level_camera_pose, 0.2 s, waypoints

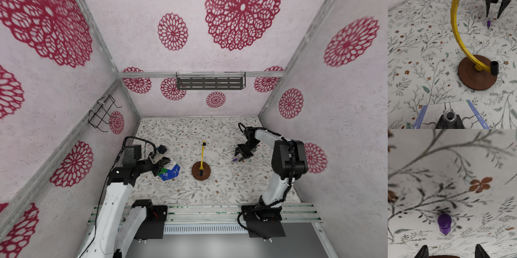R 305 754 367, -34 92 -19, 40 -5 -92, 44. L -137 583 269, 67 57 47, 58 -1 -81, 10. Camera 799, 0 77 64, 100 0 0
R576689342466592481540495408044 L466646317567557547558499419010

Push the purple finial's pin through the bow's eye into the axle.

R576691344469594487539500408044 L466646317567557548559499419000
